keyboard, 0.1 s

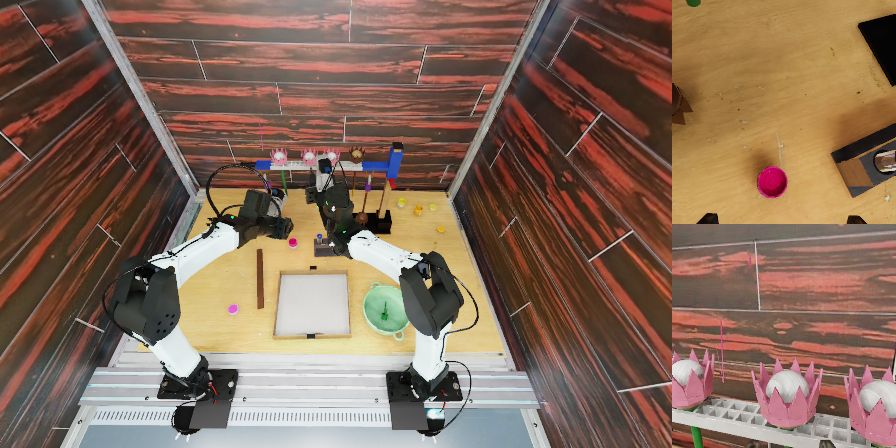R -45 507 606, -29 -14 95, 95 1 30, 26. L -159 696 554, 33 71 62, 92 -10 -37, 56. Camera 859, 2 78 63, 100 -2 0

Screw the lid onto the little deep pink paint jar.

R> s2 L> f7 s1 k1 q1 j1 x1
